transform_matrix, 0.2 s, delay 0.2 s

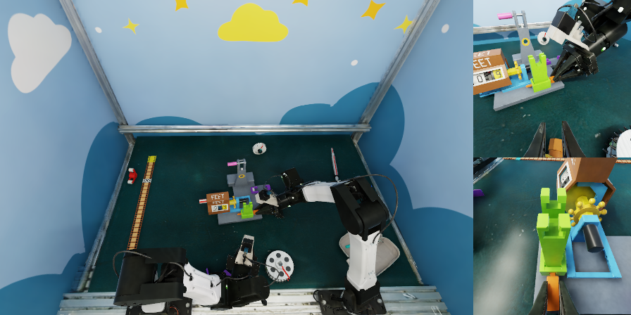R 317 -30 33, -11 84 -52, 99 13 0, 12. L 168 22 89, 93 -25 -28, -26 -97 -2, 16. Camera -112 78 906, 63 -3 -78, -2 -100 2
right matrix: -0.066 0.991 -0.114 0.317 0.520 0.131 0.844 -0.030 0.852 -0.003 -0.524 0.033; gripper: 0.012
left matrix: 0.266 -0.261 0.928 0.168 -0.088 -0.965 -0.246 0.022 0.960 -0.016 -0.280 0.089; gripper: 0.016

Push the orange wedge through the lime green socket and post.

right matrix: -0.070 0.990 -0.124 0.316 0.502 0.142 0.853 -0.024 0.862 -0.003 -0.507 0.035; gripper: 0.000
